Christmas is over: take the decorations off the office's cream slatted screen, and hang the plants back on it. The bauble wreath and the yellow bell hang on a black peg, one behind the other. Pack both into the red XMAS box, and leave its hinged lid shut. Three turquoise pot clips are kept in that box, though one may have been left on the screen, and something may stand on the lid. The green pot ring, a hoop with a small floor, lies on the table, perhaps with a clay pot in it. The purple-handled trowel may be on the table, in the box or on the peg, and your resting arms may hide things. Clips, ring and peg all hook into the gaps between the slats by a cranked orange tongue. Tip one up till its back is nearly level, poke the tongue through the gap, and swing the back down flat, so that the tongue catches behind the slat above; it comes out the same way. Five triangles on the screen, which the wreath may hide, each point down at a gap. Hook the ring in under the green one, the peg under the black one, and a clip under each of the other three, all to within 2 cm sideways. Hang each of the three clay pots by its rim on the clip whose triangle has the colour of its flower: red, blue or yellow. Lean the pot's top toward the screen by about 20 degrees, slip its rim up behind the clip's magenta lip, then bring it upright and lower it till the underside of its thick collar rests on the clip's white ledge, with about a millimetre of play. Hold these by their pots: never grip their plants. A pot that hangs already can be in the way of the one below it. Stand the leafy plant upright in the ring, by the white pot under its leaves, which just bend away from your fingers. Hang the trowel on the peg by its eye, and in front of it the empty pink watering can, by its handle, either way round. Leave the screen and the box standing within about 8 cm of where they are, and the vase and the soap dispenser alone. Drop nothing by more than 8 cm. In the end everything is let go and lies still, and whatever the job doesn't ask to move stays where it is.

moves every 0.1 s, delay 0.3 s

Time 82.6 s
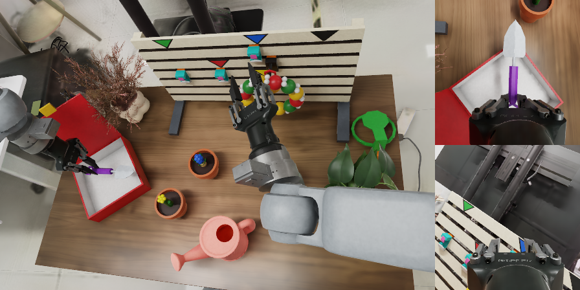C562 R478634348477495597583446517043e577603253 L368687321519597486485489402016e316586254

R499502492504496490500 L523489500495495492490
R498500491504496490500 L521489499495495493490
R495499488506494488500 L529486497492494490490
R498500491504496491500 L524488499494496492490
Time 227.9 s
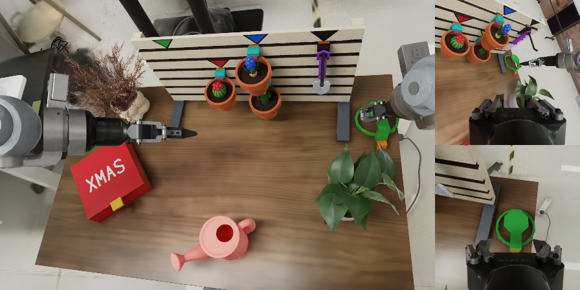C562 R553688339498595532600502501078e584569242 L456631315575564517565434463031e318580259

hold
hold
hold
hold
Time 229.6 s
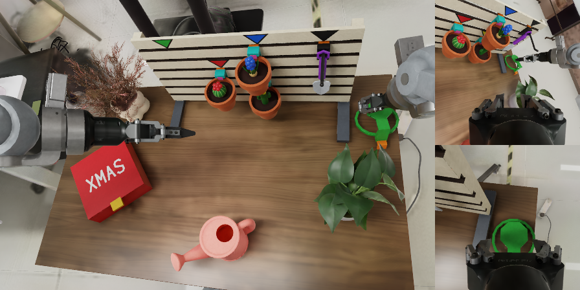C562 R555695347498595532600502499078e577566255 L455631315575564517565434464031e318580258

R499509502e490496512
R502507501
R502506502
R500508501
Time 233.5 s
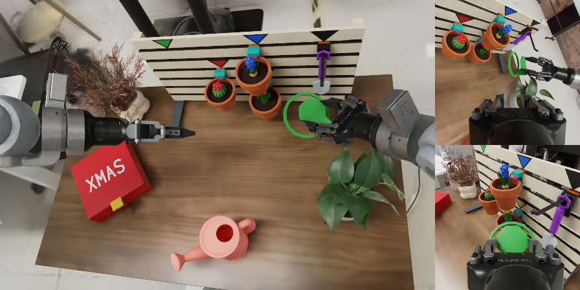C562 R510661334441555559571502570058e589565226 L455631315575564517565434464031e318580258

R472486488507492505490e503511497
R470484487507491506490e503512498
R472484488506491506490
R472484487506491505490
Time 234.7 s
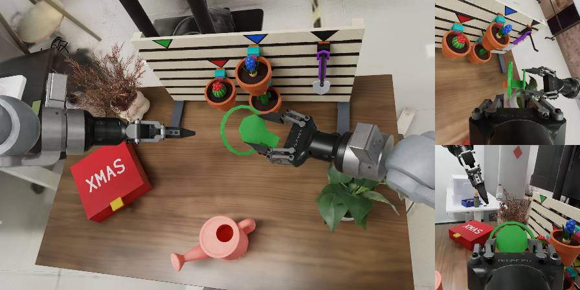C562 R478642318413524544543492590058e589571229 L455631315575564517565434464031e318580258

hold
hold
hold
L508509500501499499500
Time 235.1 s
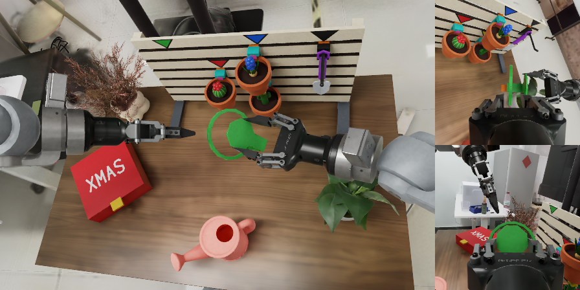C562 R474640316411521540539490592058e589572230 L455631315575564517565434464031e318581259

L515515500503499499500
L516518495503500500500
L509509496
L508508497
L509507500
L509508500
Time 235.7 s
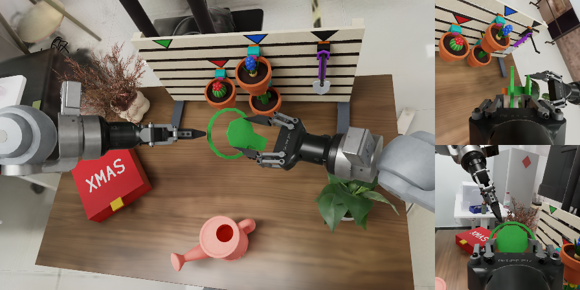C562 R474640316411521540539490591058e589572230 L459636316575563521566435462031e320581262

L506506502
L505506501
L505505501
L505505501
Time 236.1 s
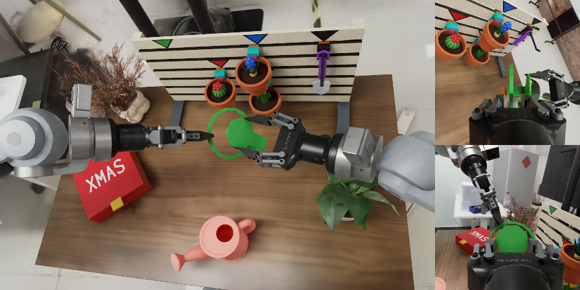C562 R474640316411521541539490591058e589572230 L463638316575563521565435462031e321582265

L504505501
L504505501
L503503500500500500470
L501502500500500500470
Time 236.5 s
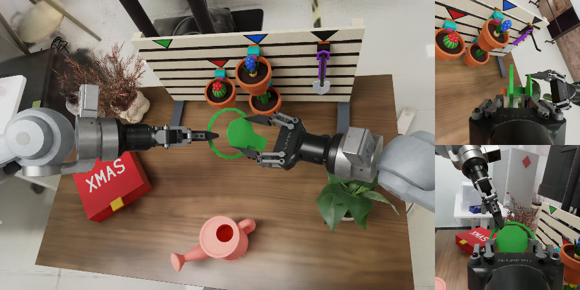C562 R474640316411521541539490591058e589572230 L464640316575563521565435462031e323582267

L500501500500500500480
L501500499499500500494
L501500499499500500494
L501501499500501500494
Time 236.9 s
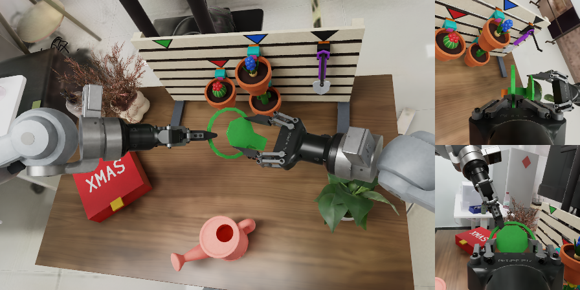C562 R474640316411521541539490591058e589572229 L465641317575563521566435462007e323582268

hold
hold
hold
hold
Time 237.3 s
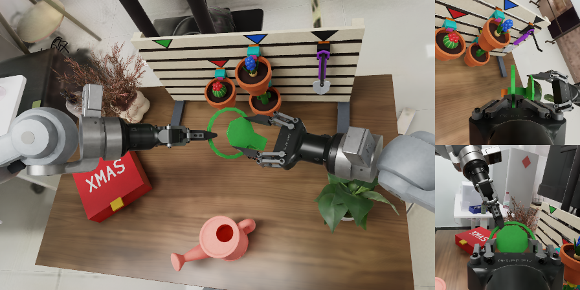C562 R474640316411521541539490591058e589572229 L465641317575563521565435462007e323582268

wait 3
R500500499500499500522
R500500499500499500522
R502500499501500500520
R504500499500501500508
R516498492
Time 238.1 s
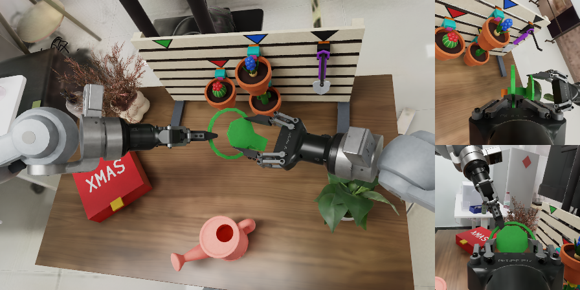C562 R474640316411521540539490592065e589572229 L465641317575563520565434462007e323582268

R527496485
R525497489e507513463
R513504482501503501490e505518463 L497497506505502500494
R506510471501504502490 L494496511510505501494
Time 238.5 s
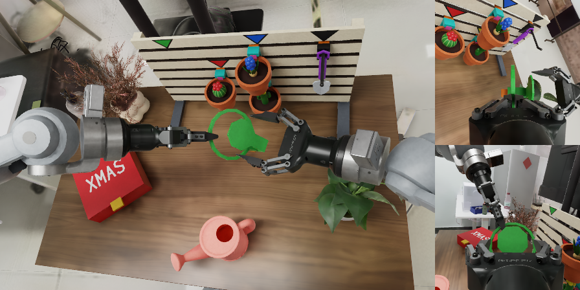C562 R478639314411521540539490592079e590573224 L465641316575563520565434462007e323582268

R504513466499505503493 L493496512510506501494
R498515469498504502489 L493495513510506501494
R493520470497503501490 L492494514511506502494
R490522470497503500493 L492494514511506502494
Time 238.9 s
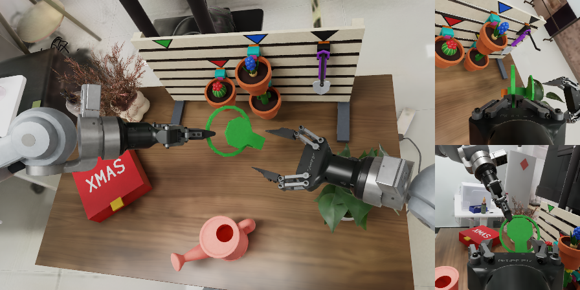C562 R484640305412519544543489590071e593579209 L464641318576562522564439453007e323582267

R489524471496502500489 L492493515511506502494
R487524471495502500491 L491493515510506502494e498491497
R487525472496502499493 L491492515510506502494e498490497
R488527472495502499490 L489494515510506503494
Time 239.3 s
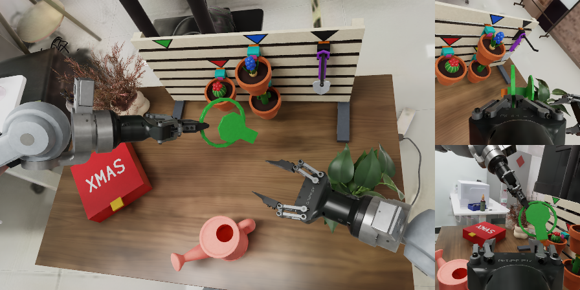C562 R482648294415520548547491588061e592583199 L461639323576561524560450438007e322582265

R489528473494501499491 L489494514510507503494
R488528473494501499493 L490493515510507503494
R492531477495501498490 L489492516510507504494
R496534479495500498492e501507515 L488491516511507505494
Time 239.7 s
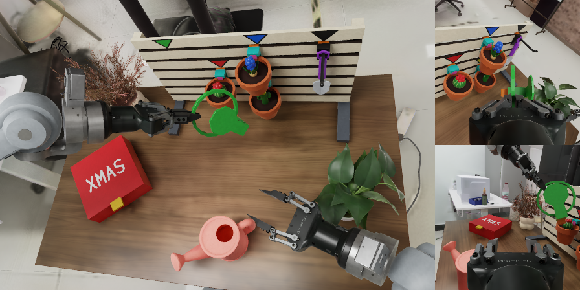C562 R477658284417524550550495587049e592583199 L457636327576560525555462425007e321580264

R500532483495500498495e500509511 L490490515510506504494e500487499
R505534489496501497500 L488489516510507505494e501484500
R507536492497501497500 L485490518512509507494
R505526494497500498500 L489493514507506504494
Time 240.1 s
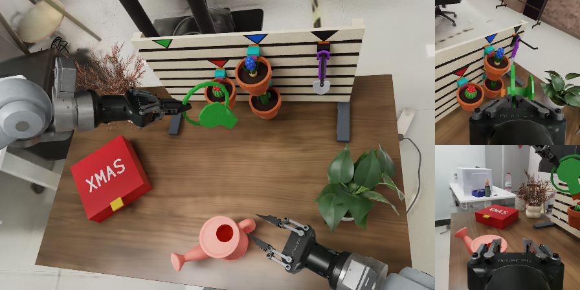C562 R475669276418529549551499586039e593585206 L453634332575561526548477415007e321578263

R505524495497500498500 L489492514507506505494
R507527497498501498500 L485491517511509508494
R508529498498500498500e498512511 L483487522512510509494e505480503
R507526499498499498500e498512507 L482489521512510510494e507477504
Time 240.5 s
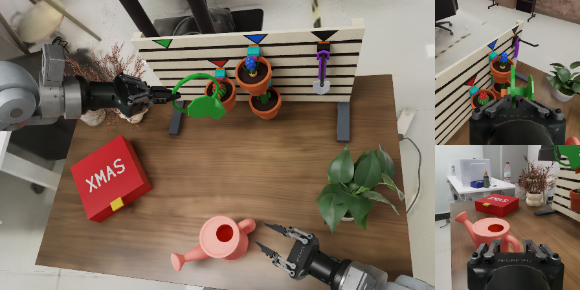C562 R477680274419533549552500585039e592587213 L448631337573564525538492408007e321574263

R506520502 L481490522512509512494
R505517501499500499500 L481491521511509512494
R505514501 L483490521510510512494
R504511500499501499500 L483491521510509512494
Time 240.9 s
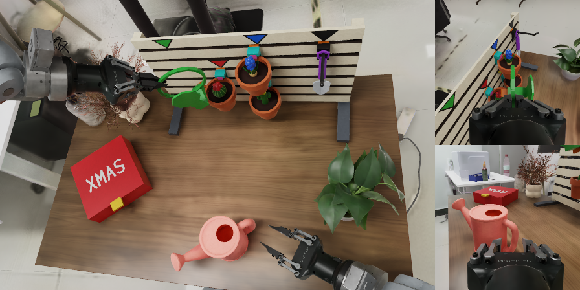C562 R479689274420535549552500585039e592591218 L441628344567570526523513404007e323567265

R502507500 L489493515506505507494
R501505499 L491495512505504506494e507483502
R502505500e500503494 L490496512506505508494e509480502
R502504500e501503492 L490494512506505508494
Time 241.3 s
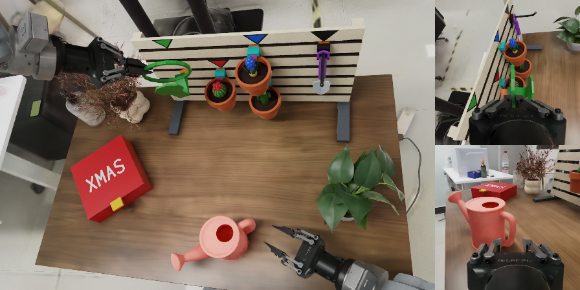C562 R480694275421536549553501585039e591593221 L435625350558577527506529404007e326561267

R503504499 L493496509503503505494
R502503499 L494497508503502504494
R502503498 L495496508503503505494
R501502499 L496496506503503504494
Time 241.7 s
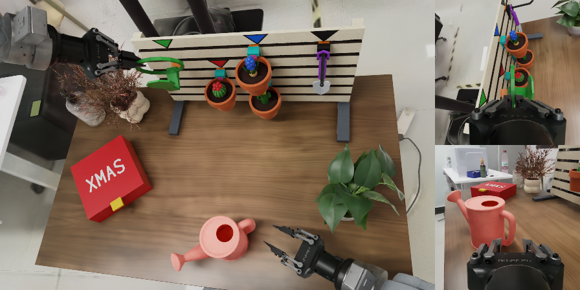C562 R480694275421536549553501585039e591594220 L431624354552581528497535406007e329556268

R501502499 L496496507503502504494
R501502499 L495498506503502504494
R501502499 L496497506503503504494
L496497505502502503494e505490500
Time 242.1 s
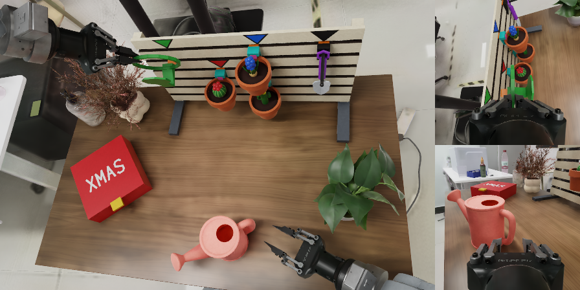C562 R480695275421537549553501585039e591595219 L430623356548583529490538408007e331553270

Re501501494 L498497504e504491500
Re501501494 L499497503
L499498503
L499498503
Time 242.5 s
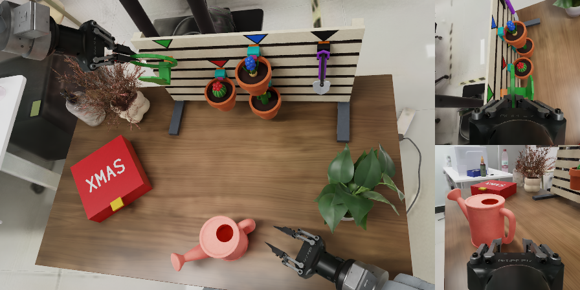C562 R481695275421537549553501585039e591595219 L428623357545584530485540410007e332551270

L500498502
hold
hold
hold
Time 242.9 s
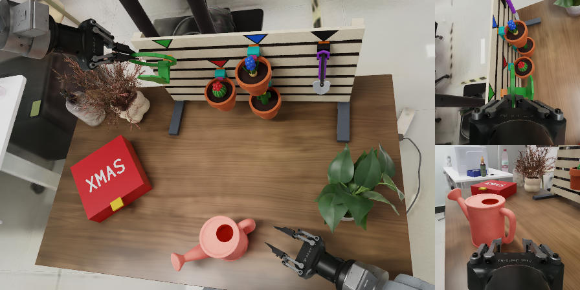C562 R481695274421537549553501585039e591595218 L428623358545584530485540410007e332550270

hold
L500500505
L500501510499501499494
L500501512
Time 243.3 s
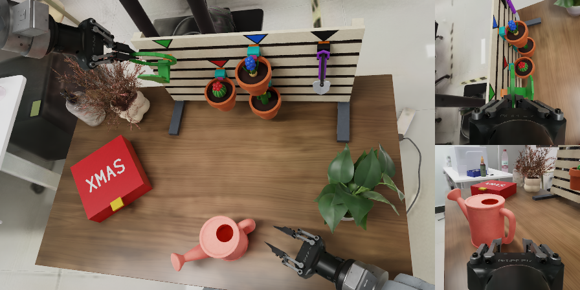C562 R481695275421537549553501585039e591595218 L428622358545584530485541410007e333550270

L500501512
L502498511
L502498511
L501500506504500499494
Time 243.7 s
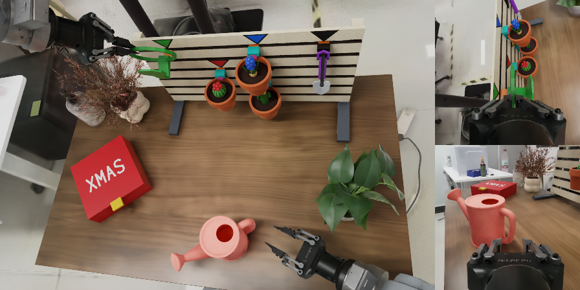C562 R481695275421537549553501585039e591595218 L428622362546584530485540410007e334550272

L501502502508500499494
L500507492511500498494
L501508489513501498494
L500510487514501497494
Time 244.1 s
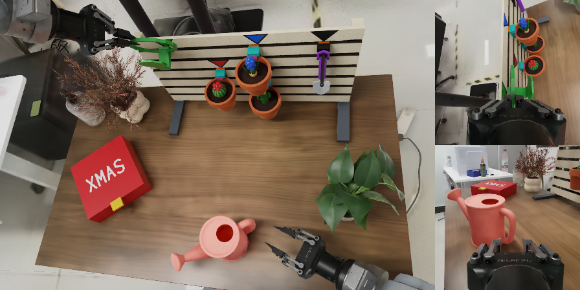C562 R481695275421537549553501585039e591595218 L428621366546582533486544411007e334550272

L502510486515501497494
L502511486515501497494
L502512487514501497494
L502513488514501497494
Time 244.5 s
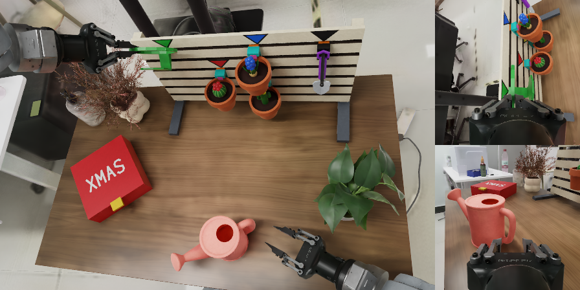C562 R481695275421537549553501585039e591595218 L427625364548573549488561422007e326557265

L502513488514501498494
L502513489513501498494
L502513490512501497494
L502513491511501497494
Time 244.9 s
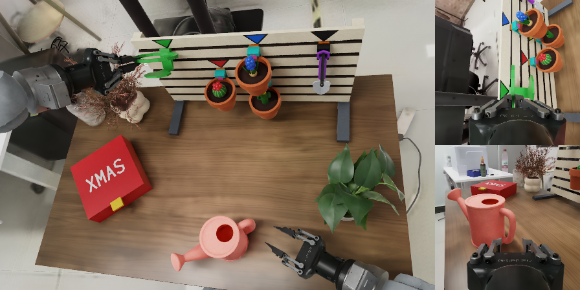C562 R481695275421537549553501585039e591595218 L427629361551558564490577437007e319566257

L502513492511500498494
L502513492510500498494
L501513493510501498494
L500513494509501498494
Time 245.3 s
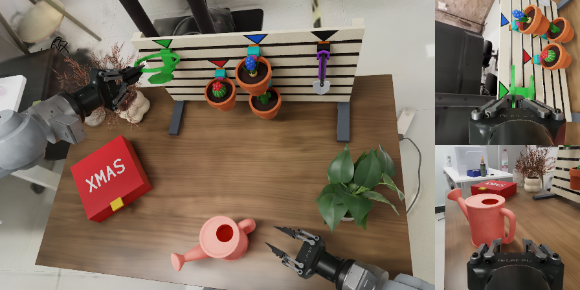C562 R481695275421537549553501585039e591595218 L427633359552543574492588454007e316572253

L500513495509500498494
L501513496509500498494
L500513496508500499494
L499513498507500499494
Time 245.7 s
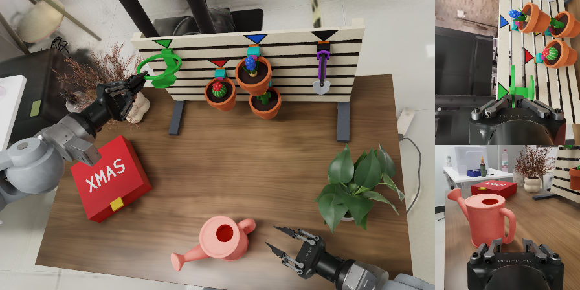C562 R481695275421537549553501585039e591595218 L427636357553529579495595468007e316575254

L500511498506500499494
L499510499505500499494
L499508499505500499494e503509507
L499509499505500500494
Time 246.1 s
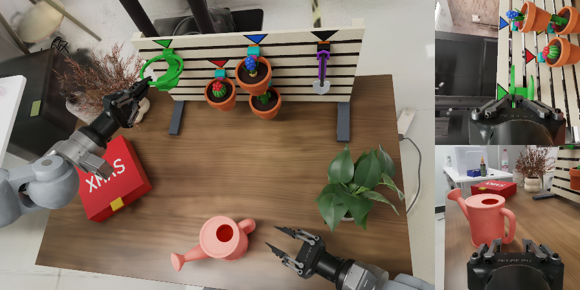C562 R481695275421537549553501585039e591595218 L427640357554518582497598480007e318577258

L500508499505500500494
L500507499504500500494
L500505499
L500504499
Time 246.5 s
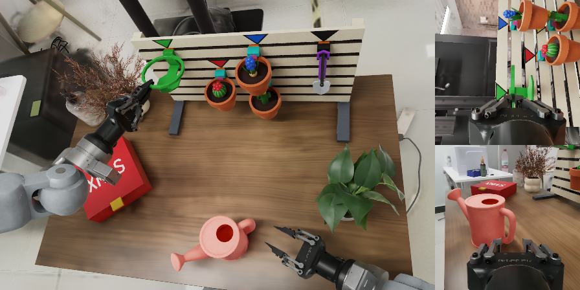C562 R481695275421537549553501585039e591595218 L427642356554510583498599489007e320579262

L500503499
L500502499
L500502499
L500502499
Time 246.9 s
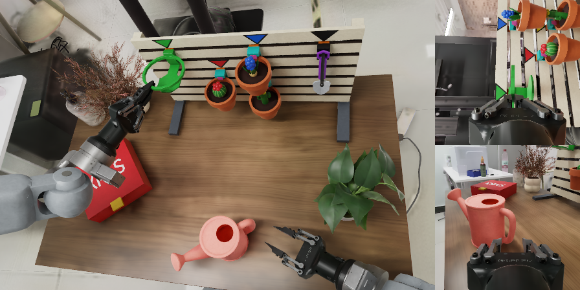C562 R481695275421537549553501585039e591595218 L427643356554508584498600491007e321580264

L500502499
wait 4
L500501500500500500528
L500501500500500500528
L500500501500500500523
L500499501500500500507
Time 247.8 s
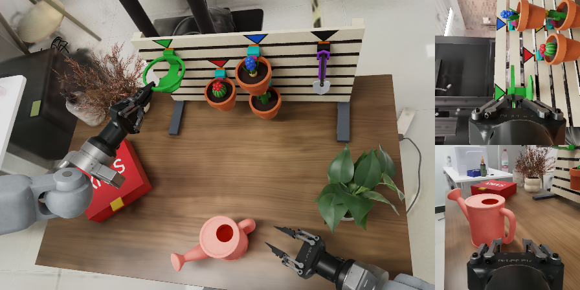C562 R481695275421537549553501585039e591595218 L427644356554508584498600491009e321580264

hold
hold
hold
R493504506500498499500 L491498489
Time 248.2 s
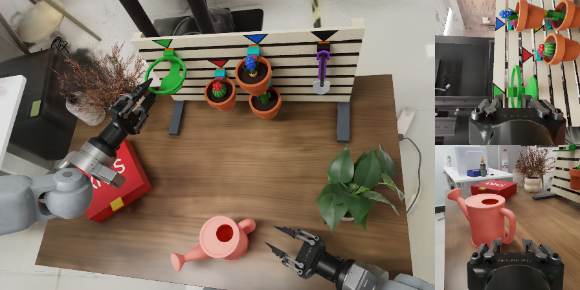C562 R481695275421537549553501585039e591595218 L427644356554509584498600491033e321580264

R486508512500497499500 L482497477
R482507516500497500500 L477499469
R489505511 L487498479
R488505509 L483499485
R484508510e494516511 L474497486
R481507511e493518511 L467501486
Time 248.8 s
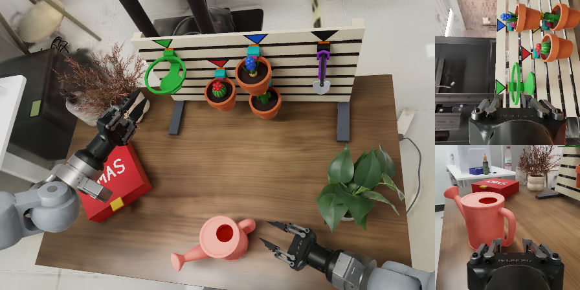C562 R476698278420538546550501587039e590599225 L420643348554509584498600491034e315581250

R487506507 L478499490
R494502504500500501461 L482499492
R498501501500500500461 L484498492
R499500501500500500472 L484498494
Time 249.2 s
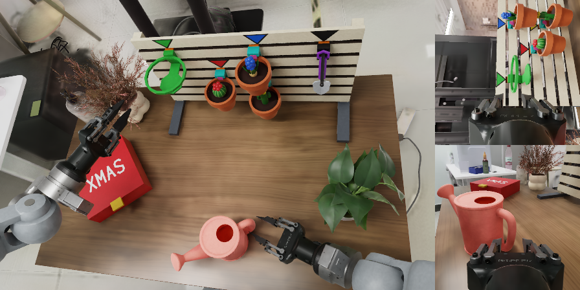C562 R470701282420538546550501587039e588603229 L411643343554509584498600491034e310584233

R499500500500500500483 L487499495
R499500500500500500484 L489500496
R499500500500500500484 L490501497e500498489
L492501497e500497493
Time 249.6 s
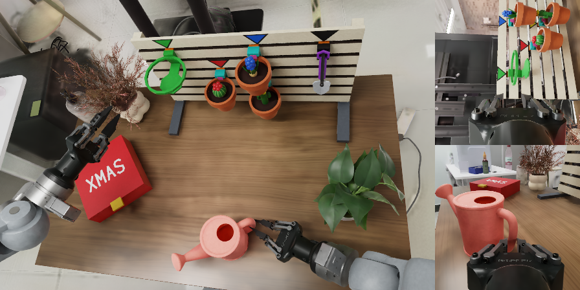C562 R469701282420538546550501587017e587604230 L405642340554508584498600491034e309587221

L493501497
Re501503495 L494500497
Re501503494 L494501497
L494501497
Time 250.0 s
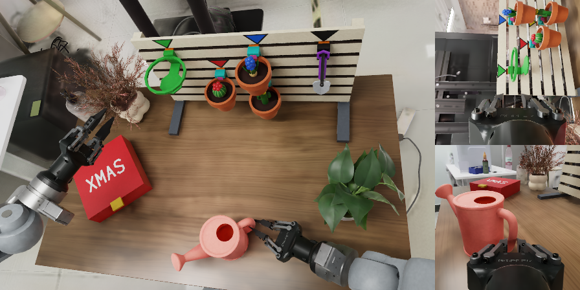C562 R469701283420538546550501587017e587604230 L401642338554509584498600491034e309587216

L495502498
L497501499
hold
hold
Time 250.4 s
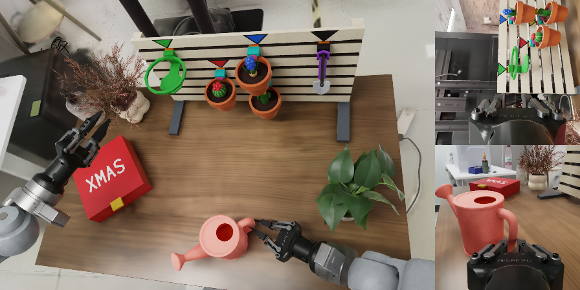C562 R469701283420538546550501587017e587605229 L399641337554508584498600491034e309587213

hold
L500502499
hold
hold
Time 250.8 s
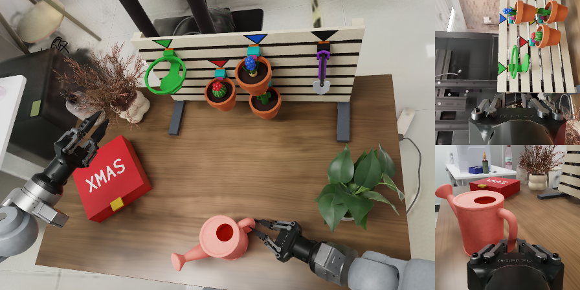C562 R469701283420538546550501587017e587605229 L399641337554508584498600491034e309587212

hold
R500477500
R500453500
R501448511501504496490
R501457519502507491490
R504465525503508488490e504488481
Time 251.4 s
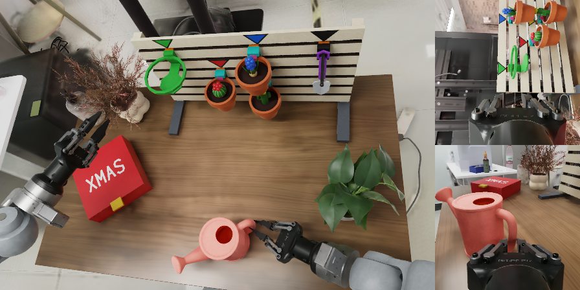C562 R470697282420539545550501587017e588602226 L399642337554509584498600491034e309587212

R506470529503509486490e502494489
R503480520502506492490
R503481518502503493490
R513484525502506488490
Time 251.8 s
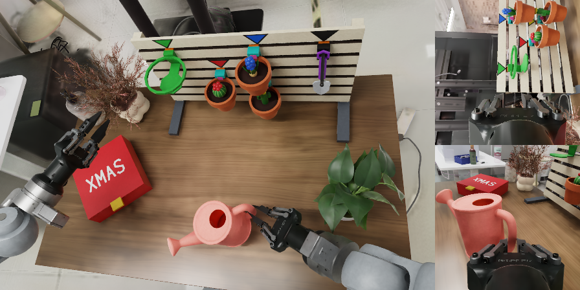C562 R473684290433551553557491581016e592594217 L399642337554509584498600491034e309587212

R508480524504505491490
R508481520503503492490
R516482524502504488490
R513480524503504490490
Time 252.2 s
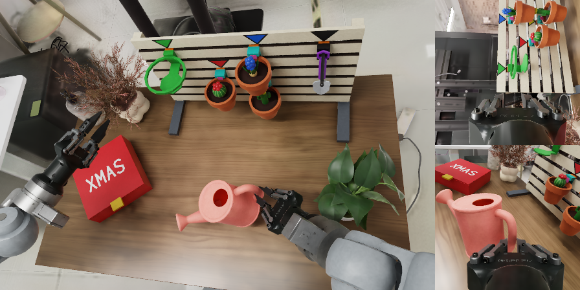C562 R477678298446559560562480576016e592593218 L399642337554509584498600491034e309587212

R512480522504503490490
R518481523503504488490
R515481522503503490490
R516480521503503490490
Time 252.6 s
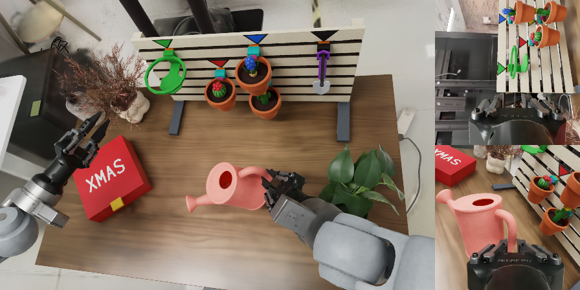C562 R484673306459565564562468572016e591591222 L399642337554509584498600491034e309587212

R521480521503504488490
R514481518504503491490
R514483515503503490490e492456531
R520482516502504487490e486441537
